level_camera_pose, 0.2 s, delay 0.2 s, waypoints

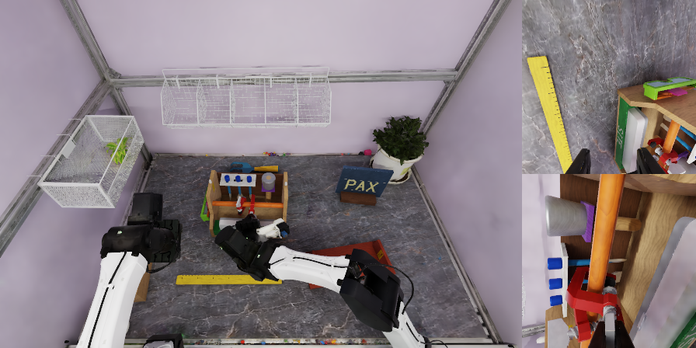R -44 744 430, 0 39 92, 15 91 -38, 5. L -244 680 324, 6 90 43, 0 -43 90, 34. Camera 872, -1 77 64, 100 2 0
R489686357500539592515591462005 L439670331506590543500457590034

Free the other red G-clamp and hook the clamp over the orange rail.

R491682359502569572536567435000 L439670331505590543500457590034
